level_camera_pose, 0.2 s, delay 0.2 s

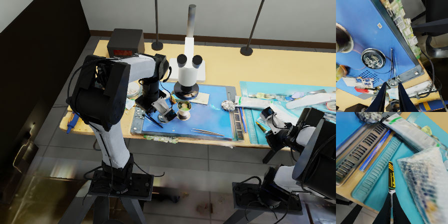R 394 712 441, -9 79 60, 87 -23 43, 5. L -64 667 516, -5 100 4, -69 -1 -72, 26. Camera 722, 0 79 61, 100 0 0
R598678360491579560587477543005 L484667379495600504431499428026

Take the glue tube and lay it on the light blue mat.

R598679359489580559587479544022 L484667379495600504431499428025
